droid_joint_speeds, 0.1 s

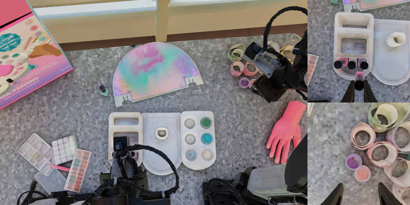R joints -27 94 56 -45 -16 -65, 285 -322 50, 22 20 -95, 64 -77 -1, 53. L joints -90 67 38 -57 -32 -87, 90 57 91, 53 -6 -84, -4 -100 4, 14. Camera 56 -4 815, 25 -2 -97, -9 -100 0

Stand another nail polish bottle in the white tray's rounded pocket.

[-0.01, 0.01, 0.01, 0.00, -0.01, -0.01, 0.43, 0.01, 0.00, 0.00, 0.02, -0.02, 0.03, 0.91]
